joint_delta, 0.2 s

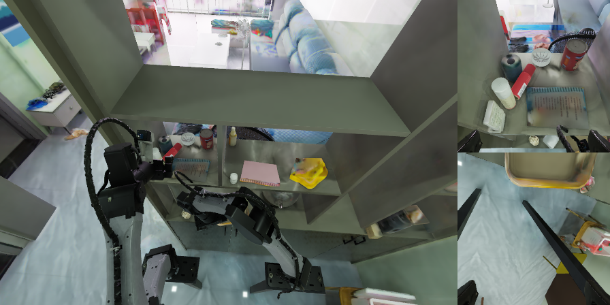R joints 63 132 92 -64 9 46, 187 83 272, 3 -29 -96, 30 -91 28, 93. L joints 19 51 66 -48 15 9, 274 276 619, 85 1 -52, 1 -100 0, 93. Camera -81 31 1127, 62 1 -79, 6 -100 3

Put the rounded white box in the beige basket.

R511587573498543605500
